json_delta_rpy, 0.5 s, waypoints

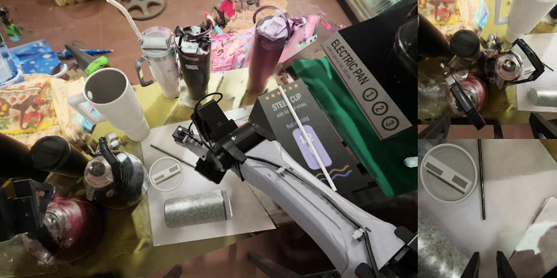R 347 -36 108, 20 23 -95, 77 -64 0, 21. L 279 279 323, 48 2 -88, 1 -100 -1, 92. Camera 179 -19 680, 38 -4 -92, -16 -99 -2

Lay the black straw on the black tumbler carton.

{"right": {"position": {"x": 7.7, "y": 16.0, "z": -24.5}, "rotation": {"roll": 1.0, "pitch": -0.2, "yaw": 2.8}}, "left": {"position": {"x": -0.1, "y": 0.0, "z": 0.1}}}
